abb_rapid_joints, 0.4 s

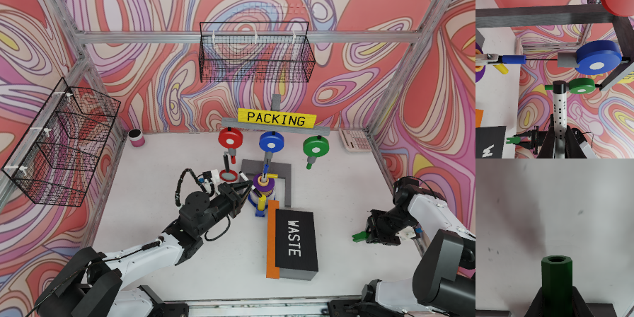R joints -23 80 49 -61 -10 72, 202 -357 72, 3 18 -98, -100 10 -1, 23. L joints -40 74 29 45 10 -90, 292 25 246, 65 -76 -2, 1 -1 100, 9. Camera -114 67 872, 63 -1 -78, -2 -100 0
T_ROB_R: MoveAbsJ [-23.0,80.4,48.7,-60.7,-10.3,72.4], vmax, fine, tool0;
T_ROB_R: g_MoveTo 22.7;
T_ROB_L: MoveAbsJ [-40.1,74.3,28.7,44.7,9.8,-89.9], vmax, fine, tool0;
T_ROB_L: g_MoveTo 8.9;

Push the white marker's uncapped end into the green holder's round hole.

T_ROB_R: MoveAbsJ [-23.0,78.6,51.2,-66.3,-10.0,72.4], vmax, fine, tool0;
T_ROB_R: g_MoveTo 0.0;
T_ROB_L: g_MoveTo 0.0;
